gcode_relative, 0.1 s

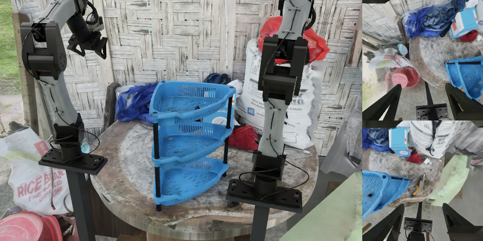R 275 -318 502, 45 6 -89, 12 -99 -1, 76. L 280 348 478, 49 -5 -87, -7 -100 1, 87. Camera -818 -287 879, 85 23 -48, 27 -96 0

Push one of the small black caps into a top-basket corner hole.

T1 G91 G1 X-8.1 Y26.0 Z-2.0 A0.0 B0.0 C4.5 S51.4
T2 G91 G1 X0.2 Y-15.9 Z-16.5 A-2.7 B-3.1 C-5.4 S72.1
